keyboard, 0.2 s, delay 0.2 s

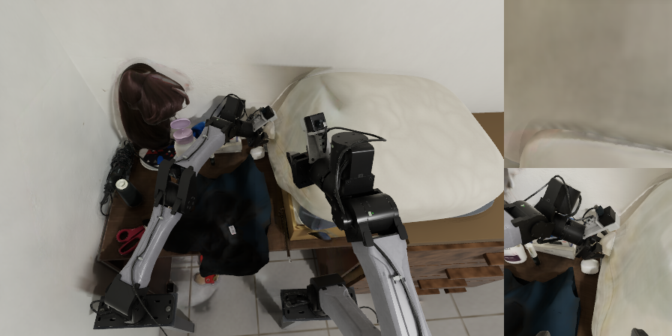R 117 503 376, -31 47 83, 94 0 35, 49. L 76 766 655, 84 49 23, 24 5 -97, 45. Camera 849, 1 83 55, 100 -1 0

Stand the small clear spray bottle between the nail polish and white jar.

L> s1 x1
